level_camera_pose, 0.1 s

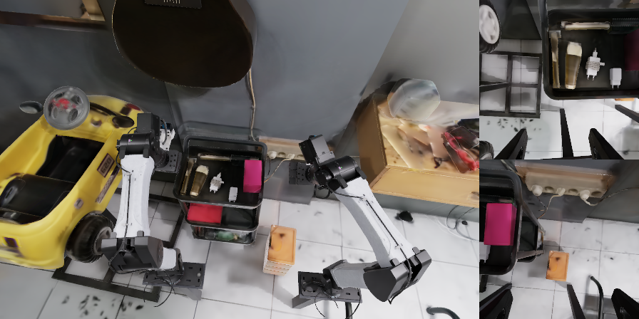R 229 723 437, 4 85 52, 100 -2 -4, 95. L -227 716 467, 6 92 38, 99 -1 -13, 60. Camera 992, 1 83 56, 100 -1 0
R557681359504585552600498496095 L443679367506592538599499487060

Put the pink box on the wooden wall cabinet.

R549685366506580560600499491095 L445686370505595530599500484060
